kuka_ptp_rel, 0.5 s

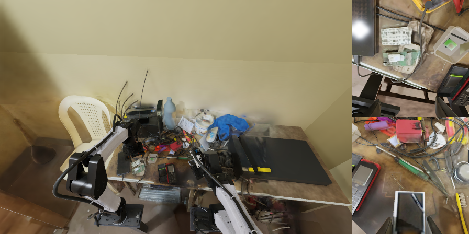R joints 11 48 25 -26 -15 -15, 233 -138 106, 57 39 -73, 55 -84 -2, 35. L joints -7 92 72 -75 4 -33, 254 187 121, -9 -5 -99, 44 -90 1, 58. Camera -109 -62 845, 69 5 -72, 5 -100 -2

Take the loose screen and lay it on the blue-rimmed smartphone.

R: PTP_REL {A1 12.08, A2 9.21, A3 3.73, A4 4.92, A5 2.52, A6 2.31}
R: GRIP(28.3)
L: PTP_REL {A1 -2.68, A2 1.41, A3 2.00, A4 -0.54, A5 1.38, A6 -12.68}
L: GRIP(58.0)
